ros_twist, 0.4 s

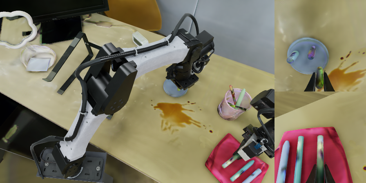R 76 -135 48, -41 54 -73, 79 62 1, 12. L 316 45 57, 7 -10 -99, -77 -64 1, 12. Camera -75 148 695, 48 8 -87, 9 -100 -4

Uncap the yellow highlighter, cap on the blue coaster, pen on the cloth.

right_twist: {linear: {x: -0.001, y: -0.001, z: -0.006}, angular: {x: 0.00, y: 0.00, z: -0.02}}
right_gripper: {position: 0.000}
left_twist: {linear: {x: 0.000, y: -0.001, z: -0.010}, angular: {x: 0.00, y: 0.02, z: 0.00}}
left_gripper: {position: 0.000}
